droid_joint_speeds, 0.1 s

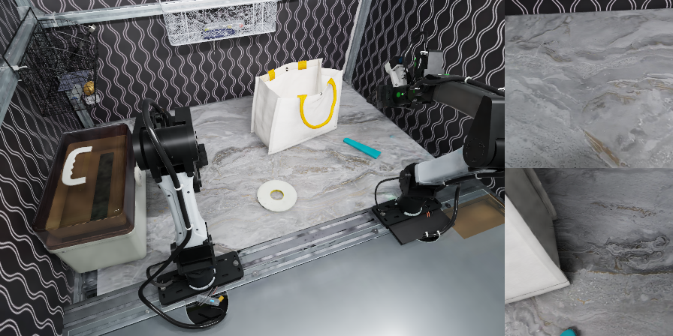R joints -23 57 40 -23 -20 -4, 306 -375 182, 80 3 -61, -9 -98 -16, 69. L joints 1 96 21 53 0 0, 394 271 73, 92 -7 -38, -7 -100 1, 95. Camera -315 287 688, 66 -24 -72, -34 -94 0

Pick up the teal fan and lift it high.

[-0.93, 0.34, 0.08, -0.90, -0.59, -2.06, 0.28, 0.00, 0.00, 0.00, 0.00, 0.00, 0.00, 0.00]
